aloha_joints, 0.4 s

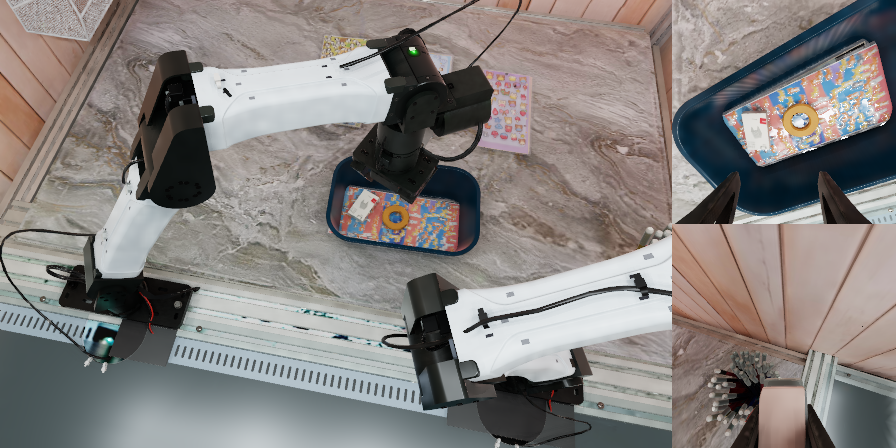R joints -70 44 74 -73 -1 3, 67 -483 309, 25 -69 -68, -95 -31 -4, 30. L joints -62 126 120 -80 -4 -37, 216 -78 113, 7 -1 -100, -43 -90 -2, 57. Camera -145 -60 725, 42 8 -91, 18 -98 0
[-1.082, 2.204, 2.086, -1.399, -0.065, -0.637, 0.62, -1.230, 0.775, 1.299, -1.275, -0.012, 0.052, 0.33]

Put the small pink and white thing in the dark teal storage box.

[-1.000, 1.953, 1.856, -1.398, -0.060, -0.586, 0.64, -1.042, 0.782, 1.302, -1.258, -0.002, 0.035, 0.27]
